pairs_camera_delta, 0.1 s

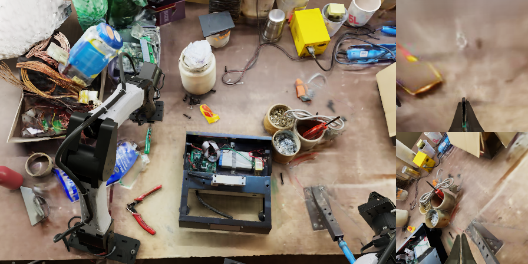R 414 151 784, 20 -46 87, 66 72 23, 0. L -155 -40 1095, 2 29 96, 100 5 -3, 2. Camera 1019, 0 -36 -93

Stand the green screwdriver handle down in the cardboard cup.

R: position x=+0 y=+0 z=+0 rotation rx=-0.1 ry=-0.1 rz=+0.0 | L: position x=+6 y=-19 z=-33 rotation rx=+2.1 ry=+1.0 rz=+1.0 grip=-2
